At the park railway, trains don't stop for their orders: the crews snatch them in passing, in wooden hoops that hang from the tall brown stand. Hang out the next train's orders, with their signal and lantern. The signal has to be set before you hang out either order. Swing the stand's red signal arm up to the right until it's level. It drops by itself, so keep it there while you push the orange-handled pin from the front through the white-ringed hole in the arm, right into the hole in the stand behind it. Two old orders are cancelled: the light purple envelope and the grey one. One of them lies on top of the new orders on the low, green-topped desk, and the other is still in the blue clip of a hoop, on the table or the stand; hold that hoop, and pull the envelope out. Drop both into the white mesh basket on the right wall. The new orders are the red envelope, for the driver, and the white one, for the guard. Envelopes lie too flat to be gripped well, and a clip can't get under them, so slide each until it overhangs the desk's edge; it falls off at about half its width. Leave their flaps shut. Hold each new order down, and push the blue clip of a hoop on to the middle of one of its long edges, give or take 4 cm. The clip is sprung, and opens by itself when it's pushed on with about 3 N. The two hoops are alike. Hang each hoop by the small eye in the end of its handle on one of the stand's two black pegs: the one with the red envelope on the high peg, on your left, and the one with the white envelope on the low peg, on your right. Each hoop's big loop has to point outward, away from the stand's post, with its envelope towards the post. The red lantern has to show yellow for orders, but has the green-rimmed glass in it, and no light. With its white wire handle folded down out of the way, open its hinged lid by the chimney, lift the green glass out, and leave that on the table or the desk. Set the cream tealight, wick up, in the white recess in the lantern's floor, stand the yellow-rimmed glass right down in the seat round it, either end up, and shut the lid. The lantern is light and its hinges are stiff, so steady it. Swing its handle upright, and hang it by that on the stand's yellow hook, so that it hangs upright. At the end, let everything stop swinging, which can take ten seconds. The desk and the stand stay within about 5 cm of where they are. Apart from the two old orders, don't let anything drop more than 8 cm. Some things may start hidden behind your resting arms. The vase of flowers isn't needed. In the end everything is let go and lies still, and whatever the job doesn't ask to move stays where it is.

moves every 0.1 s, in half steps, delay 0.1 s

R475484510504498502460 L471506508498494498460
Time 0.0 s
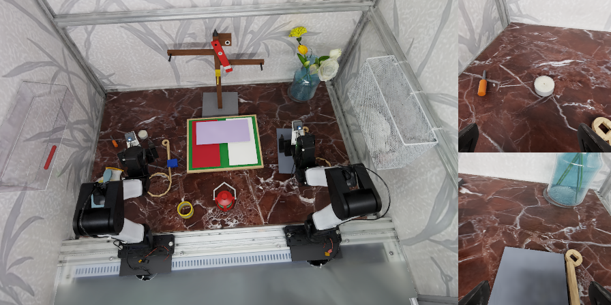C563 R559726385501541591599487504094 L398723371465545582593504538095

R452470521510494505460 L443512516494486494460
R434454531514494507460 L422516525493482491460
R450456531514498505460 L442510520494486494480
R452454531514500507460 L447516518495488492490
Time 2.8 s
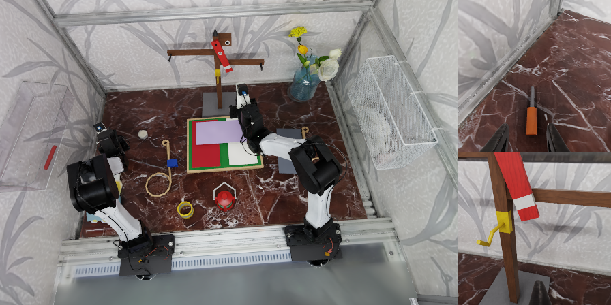C563 R498689413476502597597498524000 L367729380451557566580499560037

R463460517514498505500
R463464517514498505500
R463468513512498505500
R467470510510498505500
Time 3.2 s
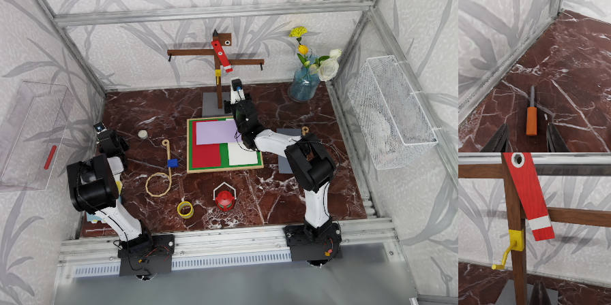C563 R493685416474497597597499526000 L367729380451557566580499560037

R471468508510498505500
R477472506510498503500
R477476506508500503500
R476480506508498503500
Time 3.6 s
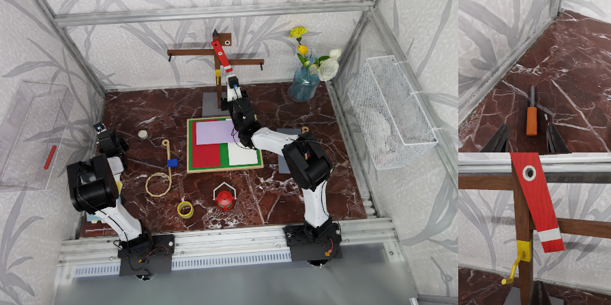C563 R490682417473494596596500527000 L367729380451557566580499560037

R474478506508498503500
R480480505508498503500
R484482503506500502500
R488486501
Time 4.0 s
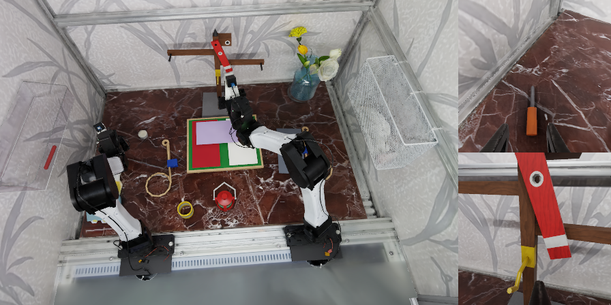C563 R488681418473493596596499527000 L367729380451557566580499560037

R488486499
R490488499
R490488499
R492490499
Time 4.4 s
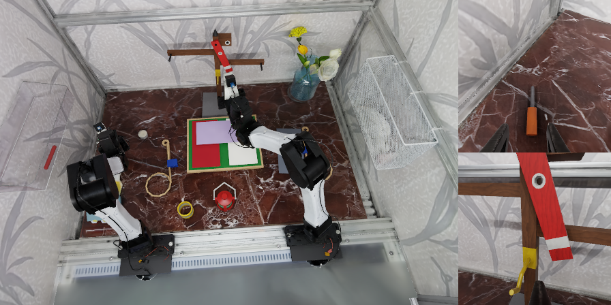C563 R487680418473493596596499527000 L367729380451557566580499560037

R496492500
R500494502
R502494502
R500496500
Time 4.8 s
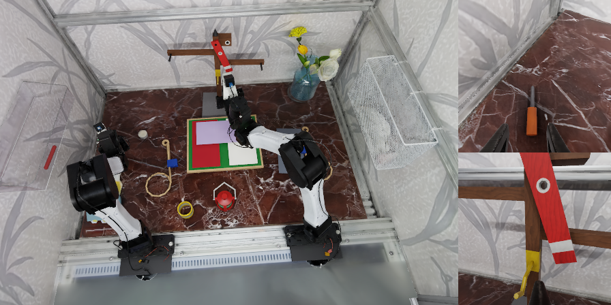C563 R486679418473491596596500527000 L367729380451557566580499560037

hold
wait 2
L495518510
L491532515
L491534517
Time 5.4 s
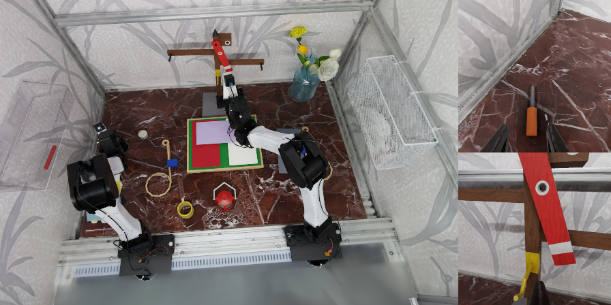C563 R486679418473491596596500527000 L366731381451557566580499560037

L491526519
L490510521506502502500
L488506523506502502500
L491504519
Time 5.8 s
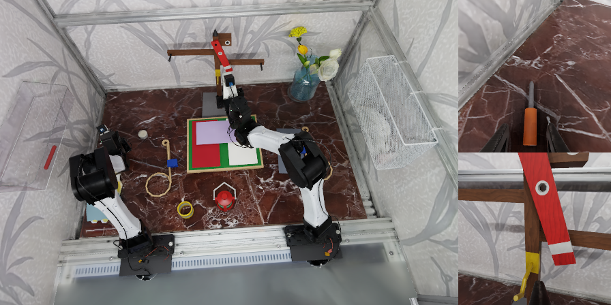C563 R486679418473491596596500527000 L365737383452559565580499560037

L495502514
L495502512
L495504512
L493508514
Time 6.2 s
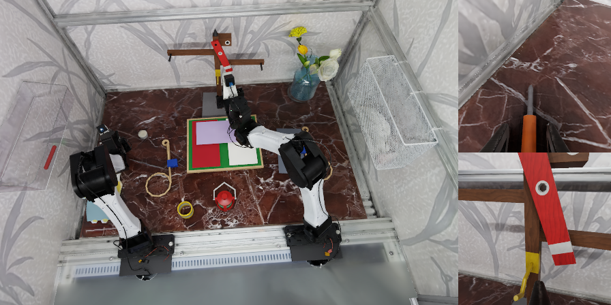C563 R486679418473491596596500527000 L364739384452558566580499560037

L493508514
L493504510
L495498508
L500496504
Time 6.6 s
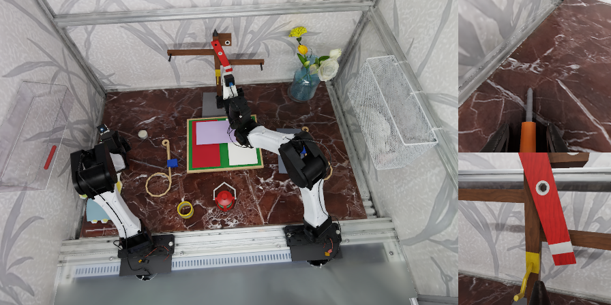C563 R486679418473491596596500527000 L363741386452558566580498560037

L500496504
L500496504
L500496504
L500496504
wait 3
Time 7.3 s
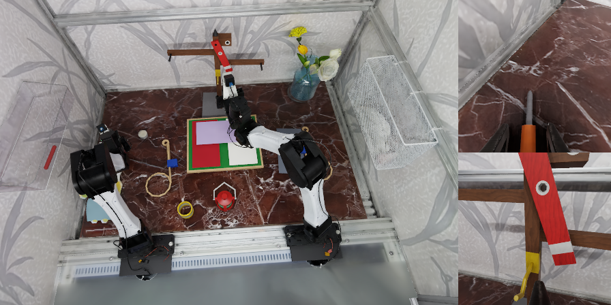C563 R486679418473491596596500527000 L363740386452557566580499560037

hold
R500498524 L500502500500500500463
R499494546 L500502500500500500463
R496494562 L502502500500500500486
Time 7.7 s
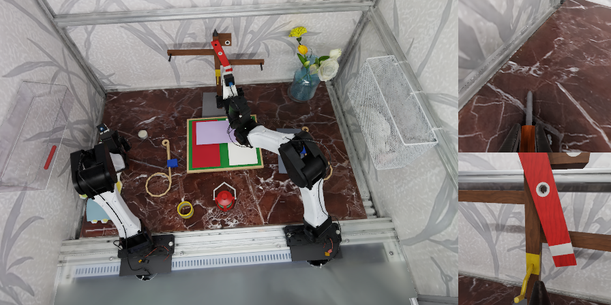C563 R485678419473490596596500527000 L363740386452557566580499559014

R498504562498498498500 L502502498500500500489
R502514552 L502472498500500500489
R499518540494498496500 L504442498500500498489
R496516528494498498500 L506426498
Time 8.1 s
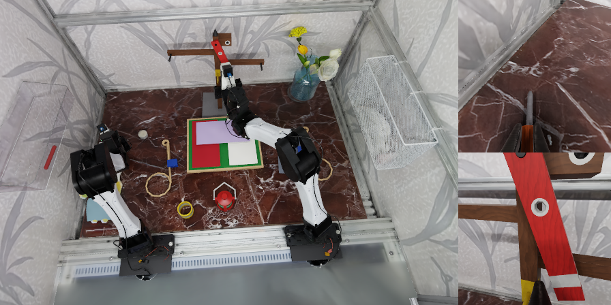C563 R485676428474488596596501527000 L363740386452557566580499559012

R505512518 L528412504505502492490
R515510511 L550418505507504484490
R521510510 L564436500506506478490
R528506506 L580446502506506472490
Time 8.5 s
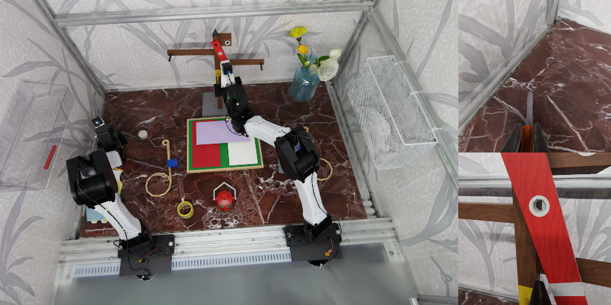C563 R484676430473488596596500527000 L366727387454556569581496558012

R536504506 L584450502506506468490
R538498503 L586448504508504467490
R532488498 L562458500506502474490
R534472496 L562456500506502474490
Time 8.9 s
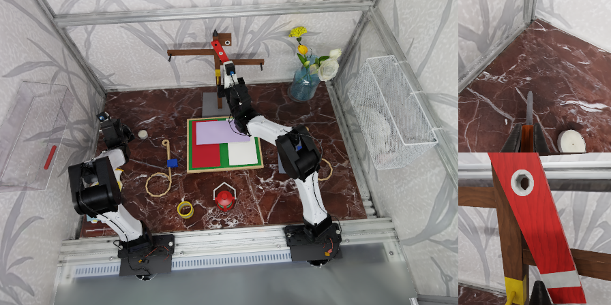C563 R487680431473491596596499527000 L378720389464559573583483554012

R537462493 L566454499506502472490
R543456493 L580444502510504469490
R538460495 L566448501510504475490
R536462495 L564448500510502475490
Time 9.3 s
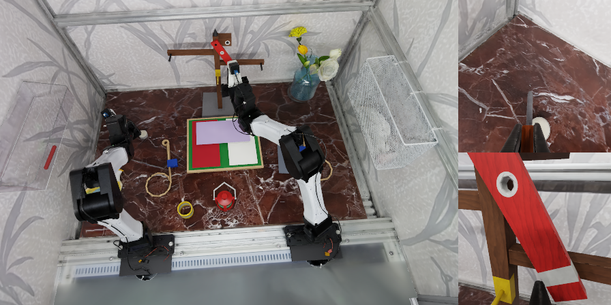C563 R491678431473491596596499527000 L388715390474560576582472551012

R536464495 L566448499508502472490
R541464493 L580442502508504470490
R537466493 L564448500508502474490
R539462493 L562446498510502475490
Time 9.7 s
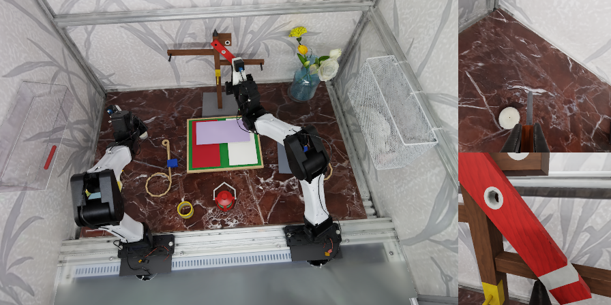C563 R495675431473491596596499527000 L398709391483559579579461547012

R537460493 L564448496508502472490
R539460493 L576440499508504470490
R535464492 L562444500510502475490
R535462492 L562442498510502475490
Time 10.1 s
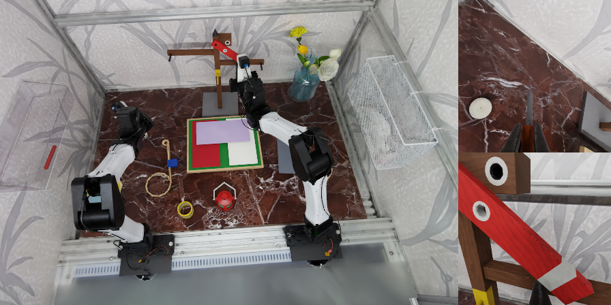C563 R499671432473490596596499527000 L408703393492557582576450543012

R533462492 L564446496508502472490
R533460492 L576438499510504471490
R531462492 L560442498510502477490
R528458496 L558440496510502475490
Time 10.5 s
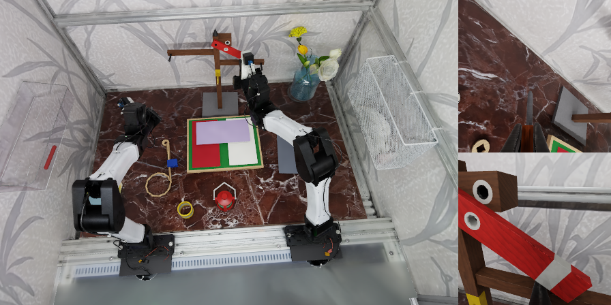C563 R502668432473491596596499527000 L418698394501554584571440538012

R526454500 L562440496510502473490
R528450504 L576432497510504471490
R526446504 L560440496510504477490
R524442504506500504500 L558438496510502475490
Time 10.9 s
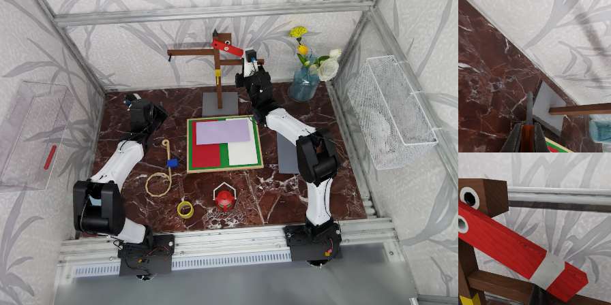C563 R504667433473493596596499527000 L428692395509551586564431534012

R522442504 L560438496510502473490
R522440506 L572430497510504469490
R520448503 L560438496510502475490
R520454499 L556440498510502475490
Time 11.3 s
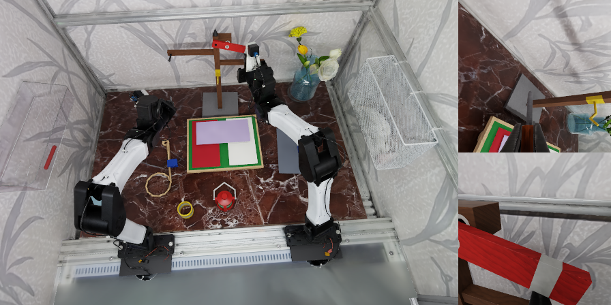C563 R506662434473491596596499527000 L438685396517545587557423529012

R518462497 L558442498510502473490
R518458497 L572432503512504471490
R518456495 L558442502510502475490
R516458495 L558442506510502475490
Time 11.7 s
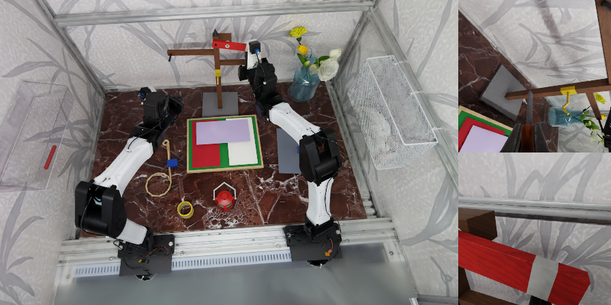C563 R507660435473492596596499527000 L448678396525540588548416524012

R515464493 L560448508510502473490
R515462493 L572442509510502471490
R515462493 L556450506510502477490
R515460493 L552446506510500475490
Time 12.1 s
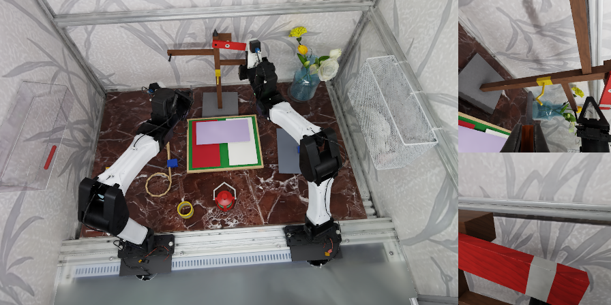C563 R507660435473492596596499527000 L459673398533533588539410519012

R515462491 L554442508512500473490
R511468493 L567436511512500469490
R504480494 L556446506510500475490
L554442506510500475490
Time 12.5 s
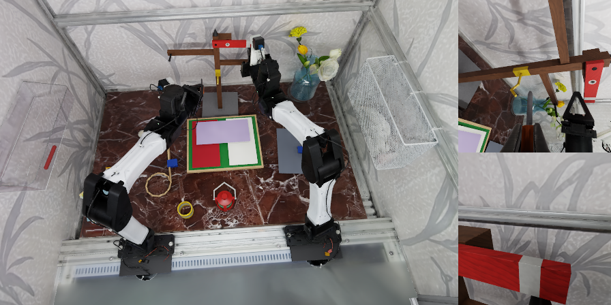C563 R509655435473490596596500527000 L468667399539526589530406515012

L554440508510500473490
L565432511512500469490
L554446504510500475490
L552446504510500475490
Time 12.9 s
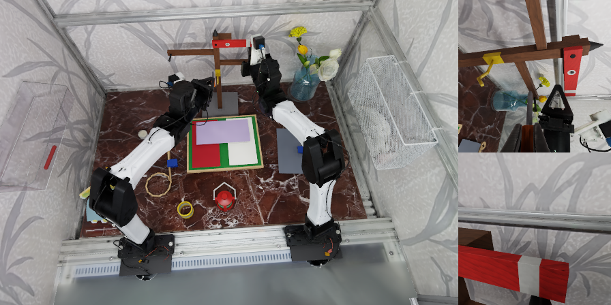C563 R509655434473490596596500527000 L477661401543519589520403511012

L552442506510500473490
L561434510512500469490
L552444504510502475490
L533456512508500478490
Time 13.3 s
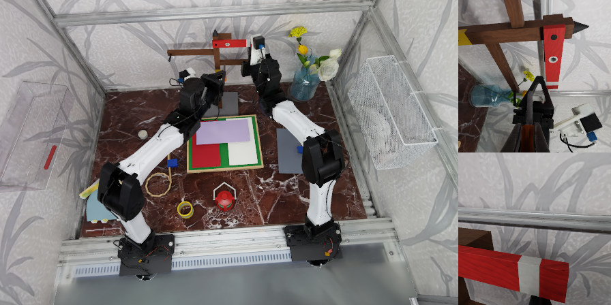C563 R509655434473490596596500527000 L488654402547509588508401506012

L516462525507498482490
L506468534505498486490
L498478534503498490490
L488484531503498492490
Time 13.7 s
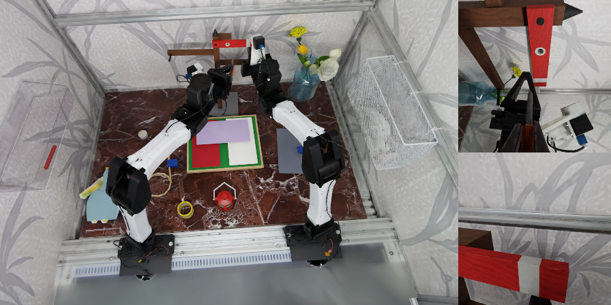C563 R509655434473490596596500527000 L493651406548503587502400503012

L489486519500498494490
L493488516
L497488512
L495490514
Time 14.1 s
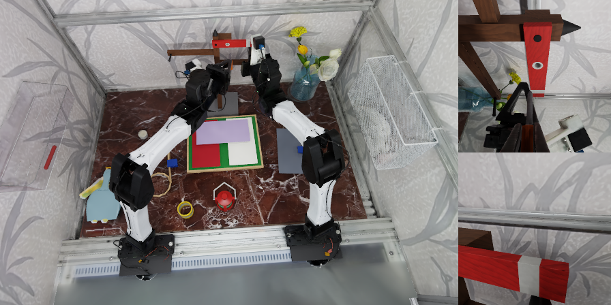C563 R509655434473490596596500527000 L492650410547502588500400502012

L493494516
L493496518
L495498514
L497500508
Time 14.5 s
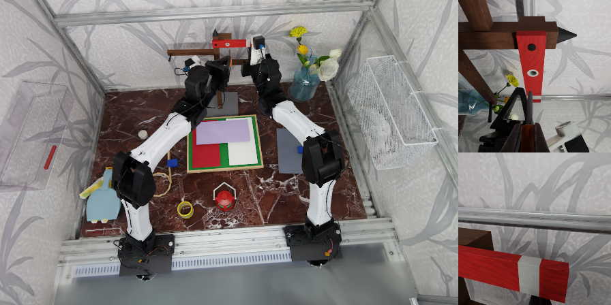C563 R509655434473490596596500527000 L491649412547501588500400501012

hold
hold
hold
hold
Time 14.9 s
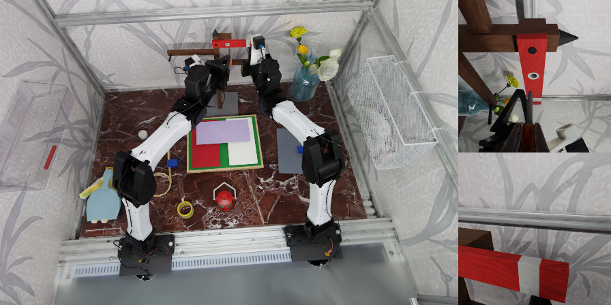C563 R509655434473490596596500527000 L491649413547501588500400501012

hold
hold
hold
hold
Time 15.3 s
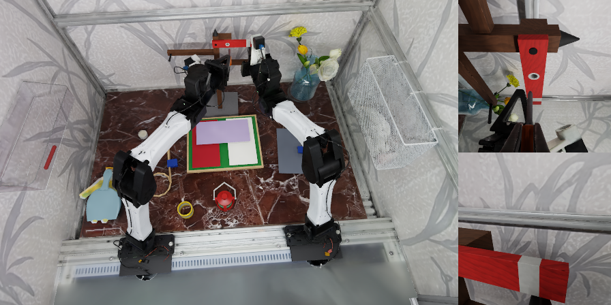C563 R509655434473490596596500527000 L491649413547502588499400502012

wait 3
L492496503
L486494505
L486494505
L491496507
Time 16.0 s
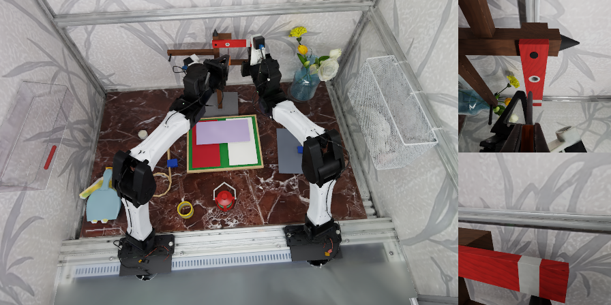C563 R509655434473490596596500527000 L489649414547502588499400503012

L499496508
L503496510
L503504514
L501510516
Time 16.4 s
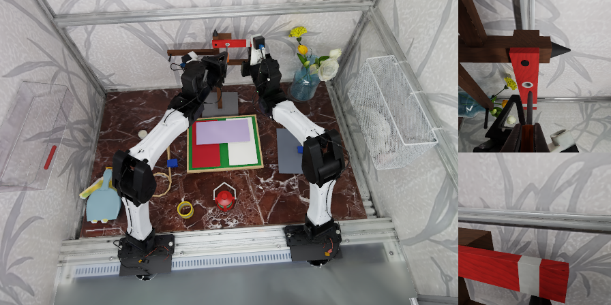C563 R509655434473490596596500527000 L489647415547500588498400501012

L501512516
L501510510
L502508506
L502504502
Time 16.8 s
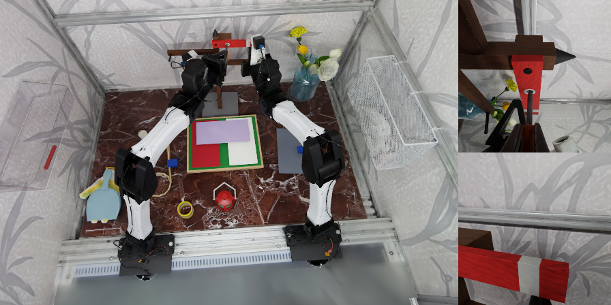C563 R509655434473490596596500527000 L489648417547501588499400502012

L502504502
L502504502
L502506502
L502506502
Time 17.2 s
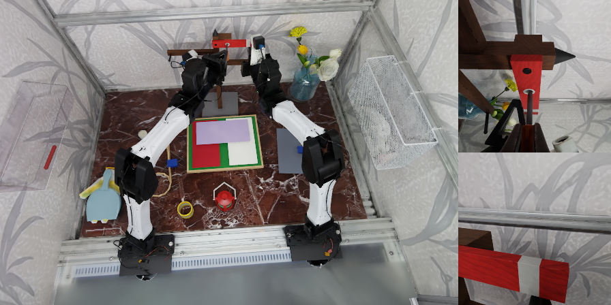C563 R509655434473490596596500527000 L489648417547501588499400502012

hold
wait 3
L498500502
L498500506
L498500506
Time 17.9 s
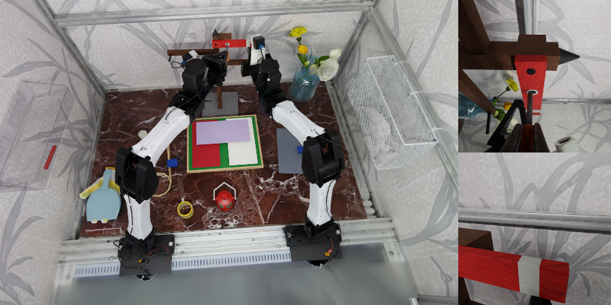C563 R509655435473490596596500527000 L489648418547502588499400503012

L498500506
hold
hold
hold
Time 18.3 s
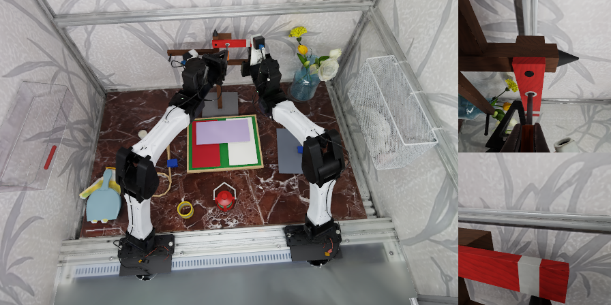C563 R509655435473490596596500527000 L489648418548501588499400502012

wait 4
L500502506
L499502512
L499502518
L496504522
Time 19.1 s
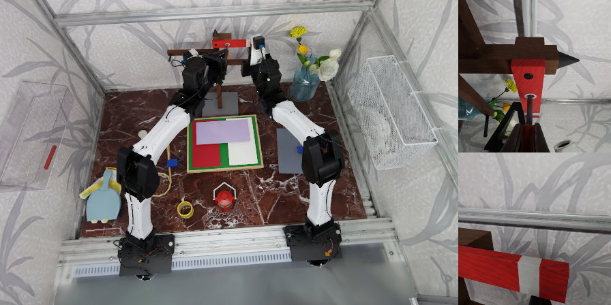C563 R509655435473490596596500527000 L489648419548501588499400502012

L496504524
L498504526
L498504526
L498504528
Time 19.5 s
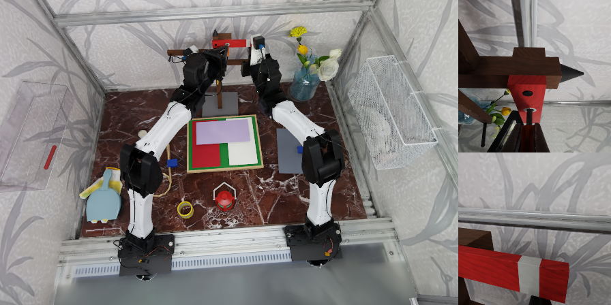C563 R509655435473490596596500527000 L489648424548501588498400502012

L497504518
L497504508
L498504500498500502523
L498504500498500502523
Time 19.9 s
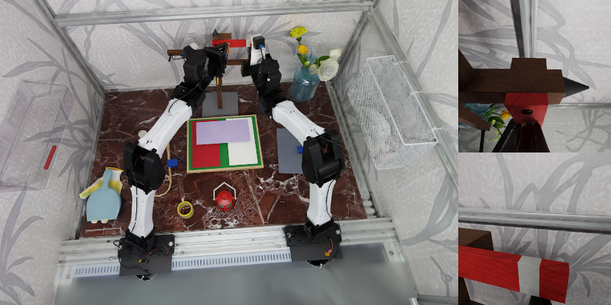C563 R509655435473490596596500527000 L489648426548501588498400502014

L498504500500500502518
hold
hold
L504498498
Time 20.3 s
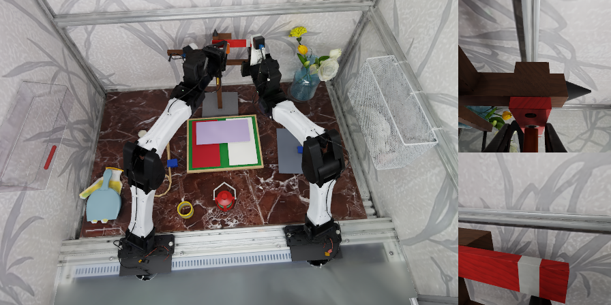C563 R509655435473490596596500527000 L488649427547502588499400503033

L502500498
L502498498
R505514484 L503500490
R510526469 L503500480
R518532443 L503500462
R526508422500498502500 L500496444
R528472416506498504500 L498488440
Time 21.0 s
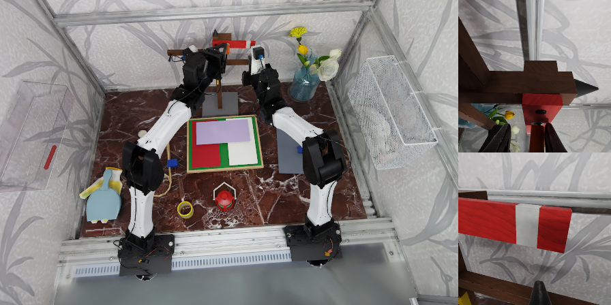C563 R510667431473495596596499527000 L487651425547502588500400503034

R524454409503494512540 L500486438500502506492
R521462407497490518540 L496490440499504514492
R516484413489486519526 L492492443499504518500
R512498413480482523500 L488502447496506524500
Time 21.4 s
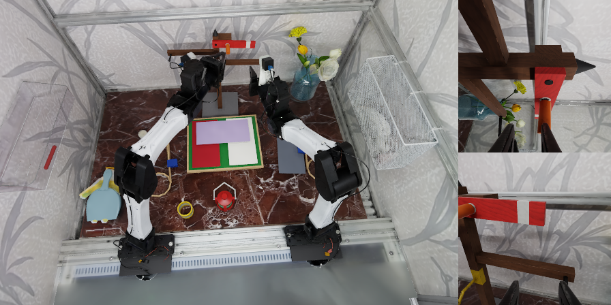C563 R516663418472493596596504529039 L486653418547506588504400505027

R512510411474480522500 L483510451494508530500
R512518413472480522500 L481516455492510532500
R516524413468480522500 L477526454489510537500
R516532413464478524500 L473534452487512539500
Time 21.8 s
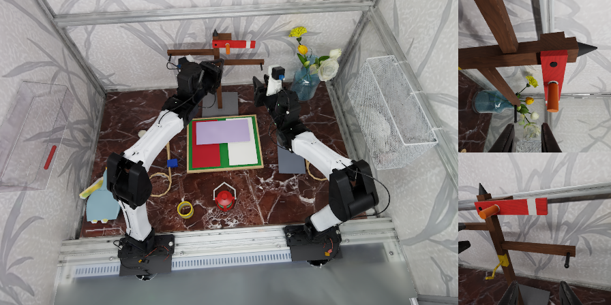C563 R518662404464496593592517536040 L485655412549515586517402507027

R515536427467480520500 L473532458490508535500
R517544427462478521500 L467540456487510539500
R517554427458474525500 L465548451487510545500
R519566427454470529500 L460560445485512549500
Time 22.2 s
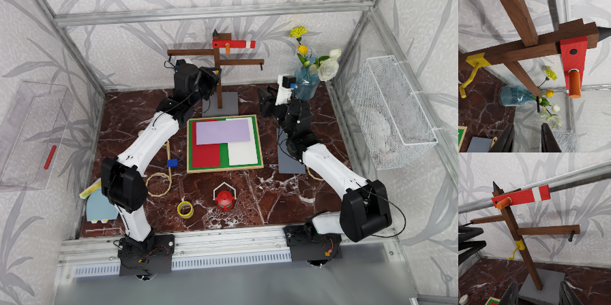C563 R521664393455502589585532542040 L482660408549529582536407511027

R517568431454470531500 L456566443484512553500
R512572439452468531500 L456572443484512553500
R508574442452466531500 L456574443484512555500
R508574448454464533500 L454578443484512555500
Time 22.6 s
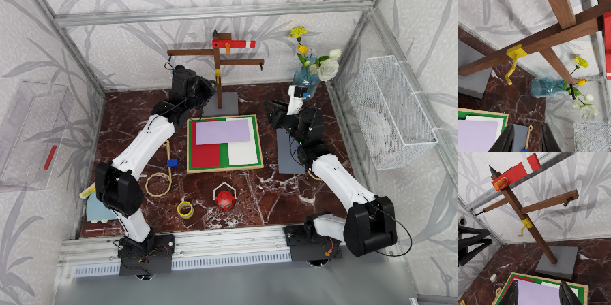C563 R526672385444510583574552543040 L477670401545547576558420515027

R505572450454464533500 L450576442484512555500
R503568454455464535500 L448576444486510555500
R503562460459464535500 L448576446486510555500
R496548470468472526500 L457552459491506543500
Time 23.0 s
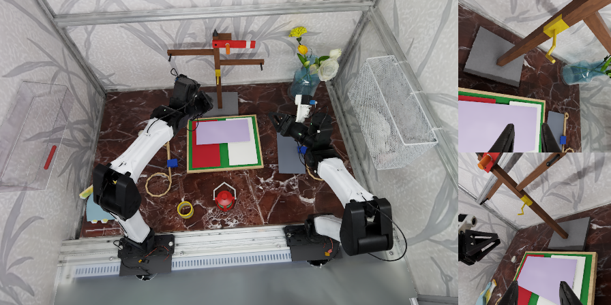C563 R530683380432516572558571539040 L472683394537563568577438515027

R496546476470472524500 L459554459491506541500
R499542480472472526500 L457556457491506541500
R501540482476476522500 L461550461491504537500
R505550490472476524500 L463556459491504539500
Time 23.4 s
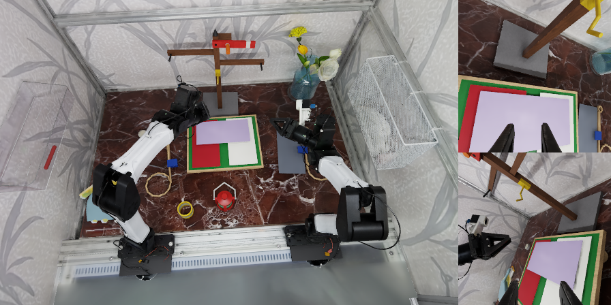C563 R531690378423516562544583533040 L467693390527573563588455515027

R502548494474474524500 L465558459493506540500
R500544498476476522500 L465558459493506538500
R503548508474476524500 L463560459493506540500
R505542518478476525500 L460558463493506542500
